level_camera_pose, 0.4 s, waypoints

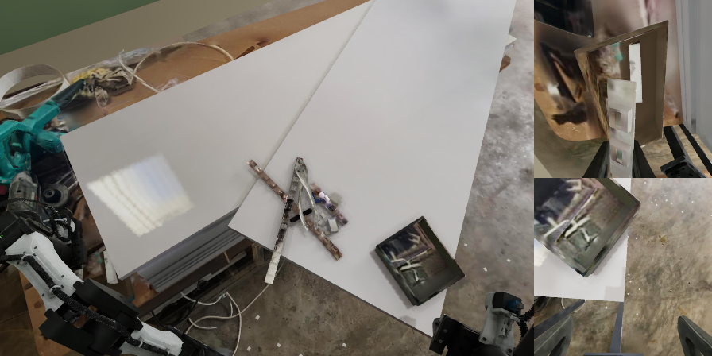R 376 649 27, 19 87 44, 90 2 -43, 94. L -502 803 202, -8 100 4, 94 6 34, 20. Camera 970, 0 86 50, 100 0 0
R594662257519587544590502457094 L375701300492600504594506534020

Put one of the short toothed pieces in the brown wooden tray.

L371720299485599504592513538007
